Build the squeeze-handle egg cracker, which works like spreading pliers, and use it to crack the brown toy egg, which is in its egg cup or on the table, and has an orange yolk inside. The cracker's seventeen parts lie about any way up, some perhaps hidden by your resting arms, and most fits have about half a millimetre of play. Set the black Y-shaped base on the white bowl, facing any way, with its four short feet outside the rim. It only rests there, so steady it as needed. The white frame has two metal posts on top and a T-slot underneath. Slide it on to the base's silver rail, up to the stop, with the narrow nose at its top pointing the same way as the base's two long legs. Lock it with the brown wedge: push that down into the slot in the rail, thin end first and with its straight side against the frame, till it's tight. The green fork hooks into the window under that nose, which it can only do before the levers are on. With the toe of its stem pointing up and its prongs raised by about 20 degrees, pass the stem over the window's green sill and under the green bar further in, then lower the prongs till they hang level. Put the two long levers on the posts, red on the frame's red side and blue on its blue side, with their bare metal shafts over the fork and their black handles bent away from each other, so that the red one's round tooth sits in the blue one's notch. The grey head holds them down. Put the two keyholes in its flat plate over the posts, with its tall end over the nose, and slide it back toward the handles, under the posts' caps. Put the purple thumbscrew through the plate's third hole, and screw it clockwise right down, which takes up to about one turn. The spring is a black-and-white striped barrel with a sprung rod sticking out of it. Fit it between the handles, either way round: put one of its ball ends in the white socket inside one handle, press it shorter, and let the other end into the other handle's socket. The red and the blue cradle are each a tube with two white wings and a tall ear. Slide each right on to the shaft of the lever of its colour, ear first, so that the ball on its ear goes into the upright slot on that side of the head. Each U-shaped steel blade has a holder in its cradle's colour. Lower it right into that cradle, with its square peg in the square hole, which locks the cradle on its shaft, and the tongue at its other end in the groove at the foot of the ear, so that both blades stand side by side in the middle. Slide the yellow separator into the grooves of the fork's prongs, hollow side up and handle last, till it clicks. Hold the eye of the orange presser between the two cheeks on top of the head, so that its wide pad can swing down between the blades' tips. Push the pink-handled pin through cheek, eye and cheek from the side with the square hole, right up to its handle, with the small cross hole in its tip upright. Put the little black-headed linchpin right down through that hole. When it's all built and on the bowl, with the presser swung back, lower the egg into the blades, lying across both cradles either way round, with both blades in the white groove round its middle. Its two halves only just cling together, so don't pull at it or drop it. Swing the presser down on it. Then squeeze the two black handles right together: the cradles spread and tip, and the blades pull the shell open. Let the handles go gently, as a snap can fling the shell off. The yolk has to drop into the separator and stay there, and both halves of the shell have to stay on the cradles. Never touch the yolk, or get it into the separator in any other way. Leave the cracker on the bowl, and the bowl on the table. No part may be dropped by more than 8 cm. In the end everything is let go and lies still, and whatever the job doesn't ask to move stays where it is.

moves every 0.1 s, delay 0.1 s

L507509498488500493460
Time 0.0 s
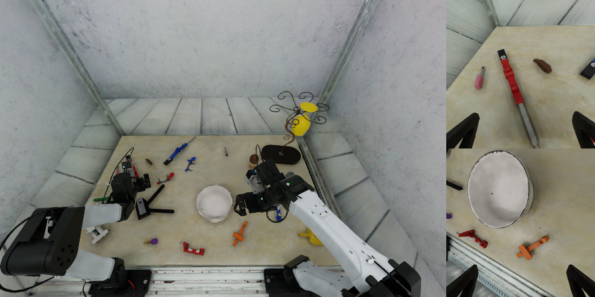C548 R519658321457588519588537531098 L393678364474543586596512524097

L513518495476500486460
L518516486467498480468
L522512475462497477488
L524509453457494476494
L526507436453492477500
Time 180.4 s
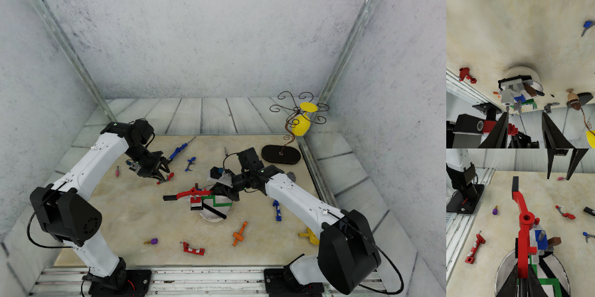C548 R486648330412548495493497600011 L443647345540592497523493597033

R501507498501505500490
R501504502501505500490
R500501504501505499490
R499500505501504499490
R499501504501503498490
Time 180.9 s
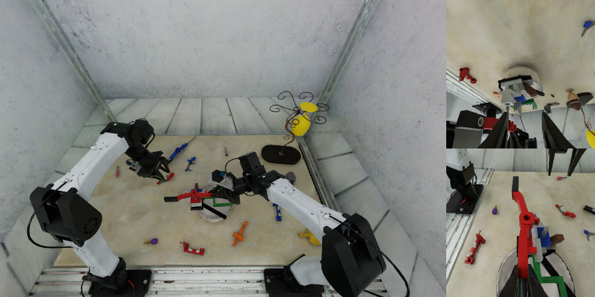C548 R487650329412547497495497600011 L443647345540592497523493597033

R500501503501503498490
R500501503501503498490
R500501503501503498490
R500501502500503498490
R500502502500503498490
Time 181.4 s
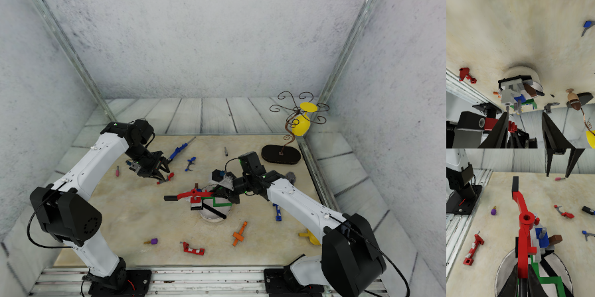C548 R487650329411546498496496600011 L443647345540592497523493597033

R500502502500503497490
R500502502500502497490
R500501502501502497490
R500501502500502498490
R500501502500502498490
R500501502500502498490
R500501502500502498490
R500501502500502498490
R500501502500502498490
hold
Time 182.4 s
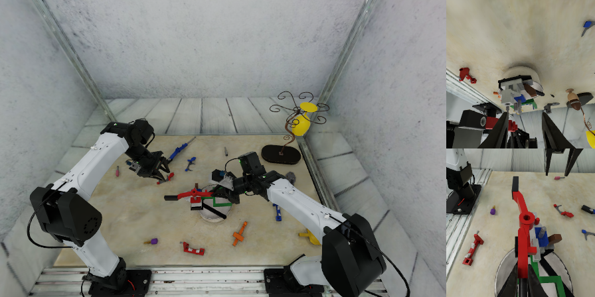C548 R487650329412547499496496600011 L443647345540592497523493597033

hold
hold
hold
hold
hold
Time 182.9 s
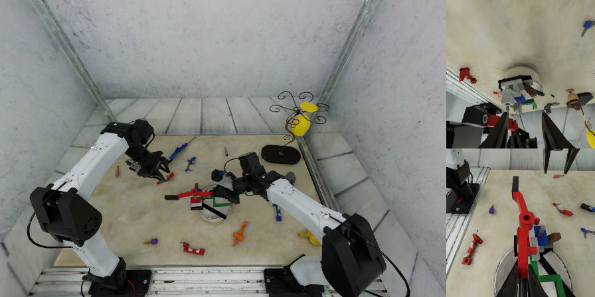C548 R487650330412548499497496600011 L443647345540592497523493597033

hold
R499500498
R498502497501498501490
R498502497
R499502498
R500502498
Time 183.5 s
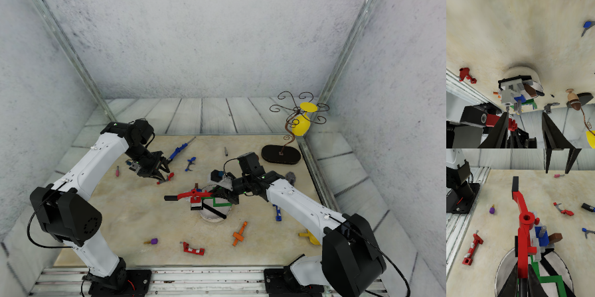C548 R487650329412548499497497600011 L443647345540592497523493597033

R500502498
R500502498
R500502498
R500502498
R500502499
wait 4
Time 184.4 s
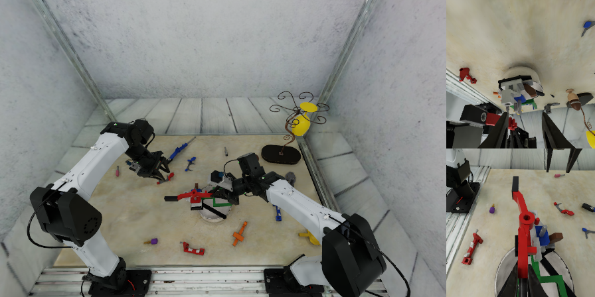C548 R487651329412548499497496600011 L443647345540592497523493597033

hold
R500503499
R500505500499501500490
R500508500
R500509501
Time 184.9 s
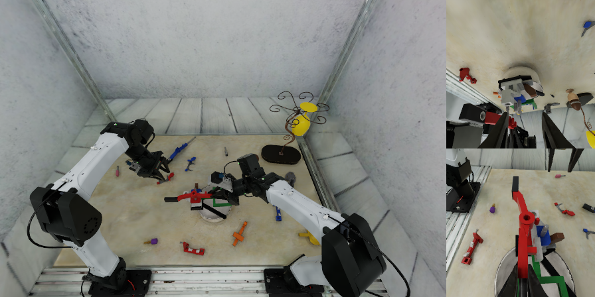C548 R487652329412548499496496600011 L443647345540592497523493597033

R499506502
R499508502
R500510501
R500509501
R500508501497501498490
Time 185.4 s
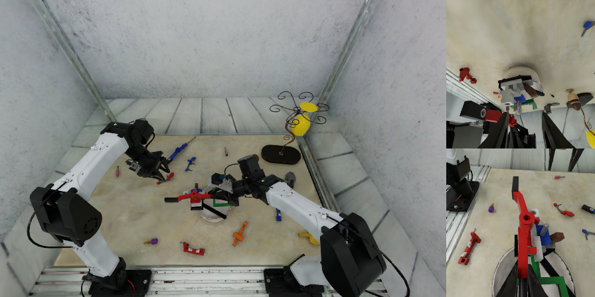C548 R487653329411546500496493600011 L443647345540592497523493597033

R500507501497501498490
R500507500497501498490
R500507500497501498490
R500507501497501498490
R500507500497501498490
R500507500497501498490
R500507500497501498490
R500507501497501498490
R500507500497501498490
R500507500497501498490
R500507501497501498490
R500507500497501498490
R500507500497501498490
R500507500497501498490
R500507500497501498490
R500507500497501498490
R500507500497501498490
R500506500497501498490
R501505500
R501502500
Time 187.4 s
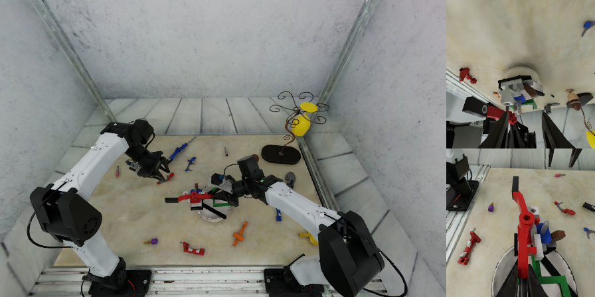C548 R486655329412547499497495600011 L443647345540592497523493597033

hold
hold
R501501500500500499508
R501501500
hold
hold
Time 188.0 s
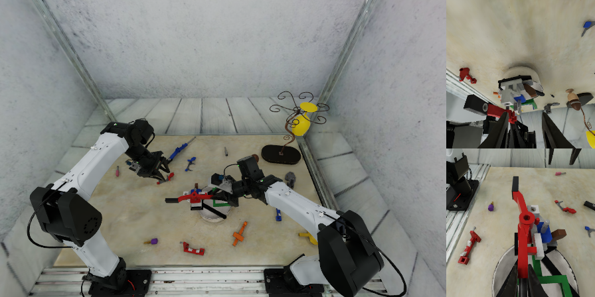C548 R487655329412548499497496600011 L443647345540592497523493597033

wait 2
R500502500
R500505500
R500507501
R499509501500499500500
R499510501501498500500
R499509501
R499508501502497501500
R499507501502497501500
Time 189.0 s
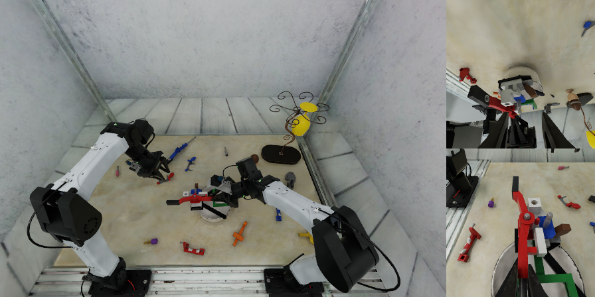C548 R487659329413549498496498600011 L443647345540592497523493597033

R499507501502497501500
R499503501502498502500
R500502500
R500502500
R500502500
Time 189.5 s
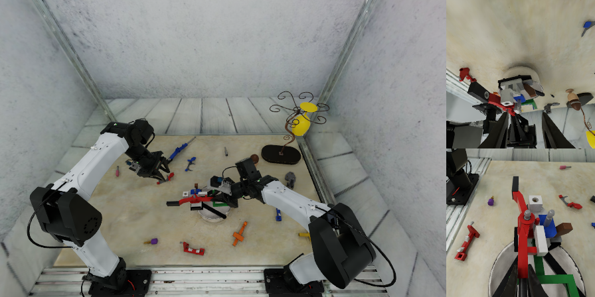C548 R486660330413549497494497600011 L443647345540592497523493597033

R500502500
R500502500
R500502500
hold
hold
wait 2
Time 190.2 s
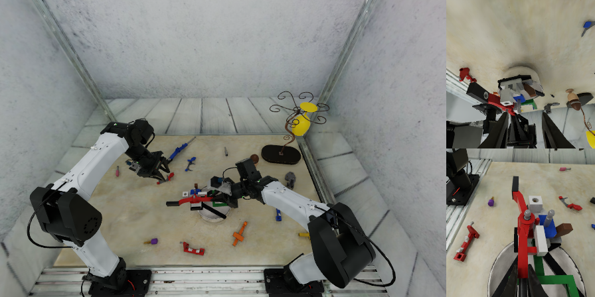C548 R486661330413548496494496600011 L443647345540592497523493597033

hold
hold
R501501500500500500514
R501501500500500500510
R500500500500500500505
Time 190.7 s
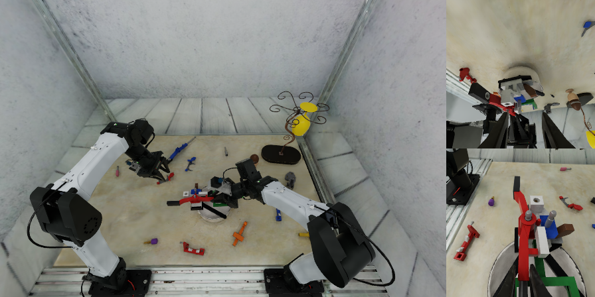C548 R486661329413548496493497600019 L443647345540592497523493597033

R499497501
R499496501
R500496502
R500495502
R499495502
R499495501
R499495501
R499495501
R500495502
R500495502
R499495502
R499495501
R499495501
R499495501
R499495501
R500495502
R500495502
R500495502
R499495501
R499495501
R499495501
R499495501
R499495501
R499495501
R513487502 L499511519512511498518
R526480503 L497522539524522496518
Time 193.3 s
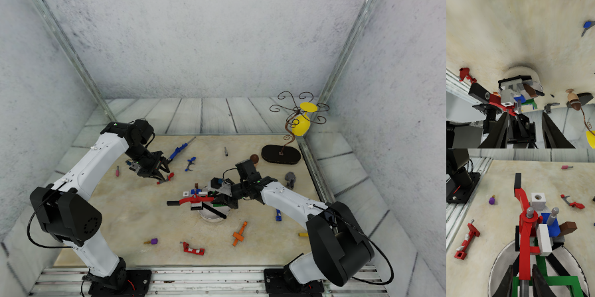C548 R487662329413549495493497600021 L443647346540592498524492597037

R536468510498502501500 L494531554534531497509
R539458515497503501500 L494535562540536498500
R539467529488509503500 L495531563544539500500
R540484538477515504500 L494526564547541501500
R527501524477511503500 L493522562549541504500
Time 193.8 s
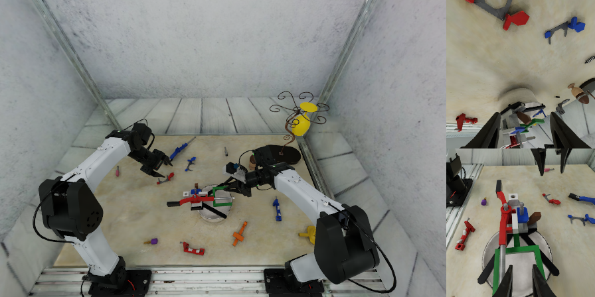C548 R501652340412547503503500600021 L438660361544589515553461575050

R513506506482505502500 L491520561550540507500
R500498491490500502500 L490518557550539511500
R496491492495499502500 L489514556551539513500
R497491495497499502500 L487511552551538516500
R497492496 L485508549552537518500
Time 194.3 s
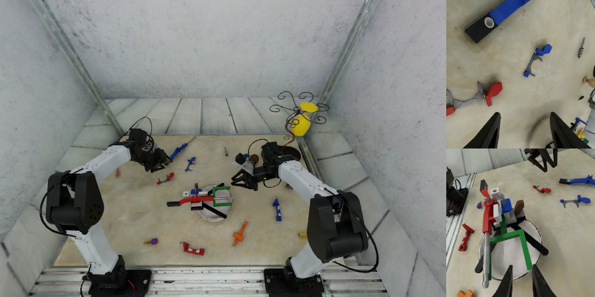C548 R507655346412547503512516598021 L430673379547580537580443519050

R497491496 L484505545552535521500
R497492497 L484502543552534524500
R497492497 L485499539552533527500
R497492497 L486497537552532529500
R497492497 L495499535542525523500
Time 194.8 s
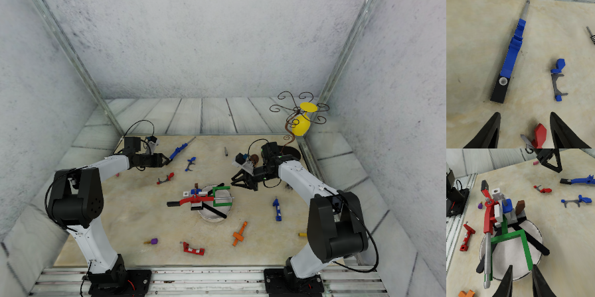C548 R507654345411546503511517598021 L421681392547567557588470463050

R497492497 L503501536532518516500
R498493498 L508497528522512509500
R499494498 L508491519516509505500
R499496499 L506482515514506502500
R500497499 L506478514513505501500
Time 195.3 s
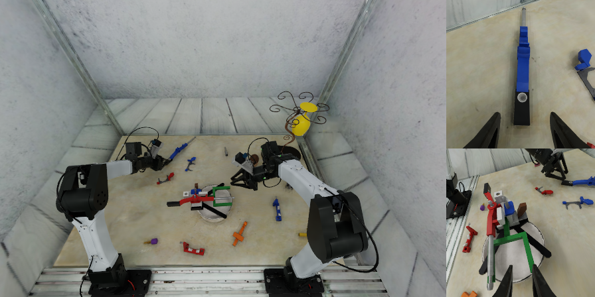C548 R507653345411545501511518598021 L418687399546562564583495445050

R500497499 L507480512511504500500
R500497499 L507482511510504500500
R500497500 L507482510510504500500
R500497500 L507483510509504500500
R500497500 L507483510509504500500
